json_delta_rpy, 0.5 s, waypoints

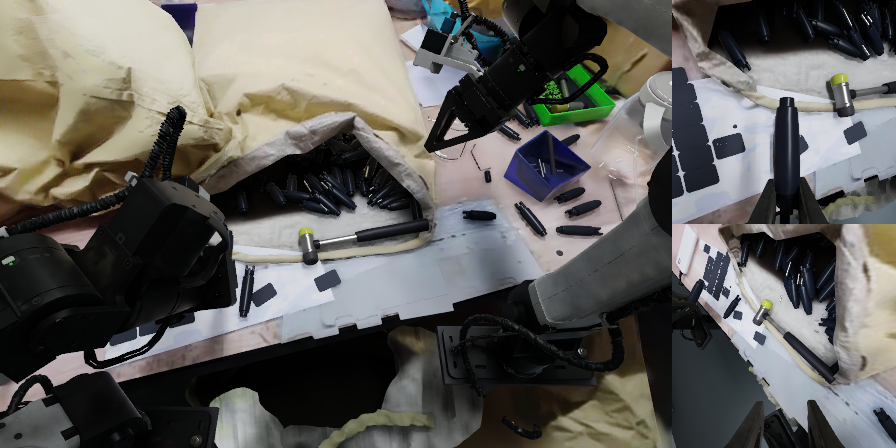R 249 -195 190, 2 62 -79, 54 -67 -51, 31. L 155 115 109, 47 -27 -84, -16 -96 22, 16. Camera -83 16 553, 53 -12 -84, -20 -98 1

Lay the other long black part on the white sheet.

{"right": {"position": {"x": -21.7, "y": -61.2, "z": -27.0}, "rotation": {"roll": -10.2, "pitch": -7.0, "yaw": 16.1}, "grip": 0.34}, "left": {"position": {"x": -7.2, "y": 23.9, "z": -60.8}, "rotation": {"roll": 12.8, "pitch": -1.6, "yaw": -2.8}, "grip": 0.00}}
